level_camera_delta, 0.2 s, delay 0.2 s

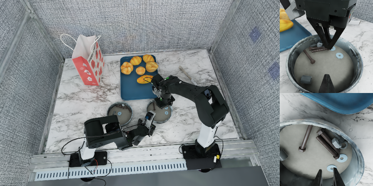R 119 888 417, -1 100 -3, 88 3 48, 17. L 58 884 342, 57 29 77, 81 -3 -59, 0. Camera 935, -2 87 50, 100 2 0

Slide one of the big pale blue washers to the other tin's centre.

R505493501503486499499 L494516498498501507500
